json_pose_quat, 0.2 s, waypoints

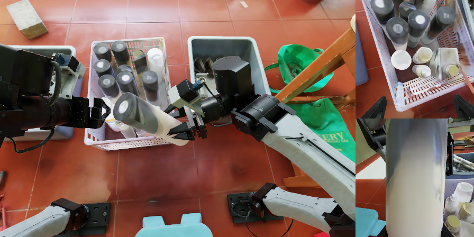R 194 8 322, -23 95 -21, 97 20 -16, 46. L 262 194 295, 45 -23 -86, -23 -96 14, 93. Camera 45 -1 717, 39 -6 -92, -6 -100 4
{"right": {"position": [0.194, 0.008, 0.322], "rotation": [0.524, -0.529, -0.572, -0.344], "gripper": 0.046}, "left": {"position": [0.262, 0.194, 0.295], "rotation": [0.098, 0.960, -0.094, 0.244], "gripper": 0.093}}

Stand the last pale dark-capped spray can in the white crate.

{"right": {"position": [0.191, 0.006, 0.348], "rotation": [0.531, -0.492, -0.581, -0.372], "gripper": 0.000}, "left": {"position": [0.247, 0.188, 0.328], "rotation": [0.157, 0.939, -0.160, 0.260], "gripper": 0.094}}
